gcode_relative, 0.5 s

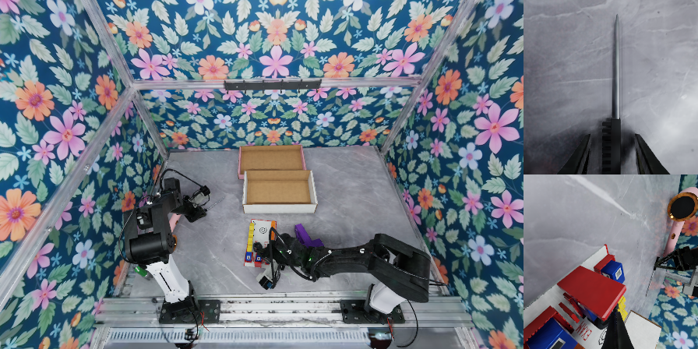R 181 67 52, 30 73 -61, 22 57 79, 0. L 378 330 17, 33 -36 -87, -74 -68 1, 40. Camera -107 50 910, 61 1 -79, 0 -100 -2

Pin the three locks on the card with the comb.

T2 G91 G1 X0.0 Y0.0 Z0.0 A0.0 B0.0 C0.0 S39.6
